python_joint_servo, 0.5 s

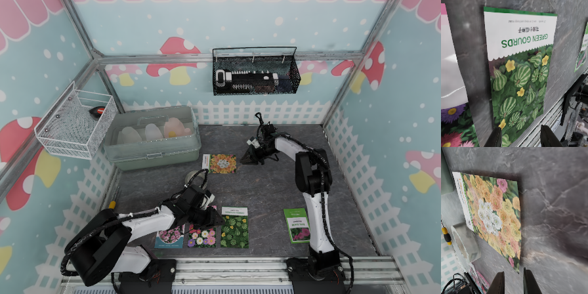R joints 13 138 107 -47 -47 21, 460 -72 45, -1 75 -66, -6 -66 -75, 16. L joints -41 78 27 -5 35 -50, 156 47 50, -2 -73 -68, 0 -68 73, 33. Camera -119 43 881, 63 0 -78, 0 -100 0
right.servo_j([0.234, 2.402, 1.876, -0.818, -0.827, 0.371])
right.gripper.move(0.016)
left.servo_j([-0.712, 1.360, 0.472, -0.087, 0.606, -0.875])
left.gripper.move(0.033)

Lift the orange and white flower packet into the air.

right.servo_j([0.233, 2.399, 1.875, -0.783, -0.834, 0.372])
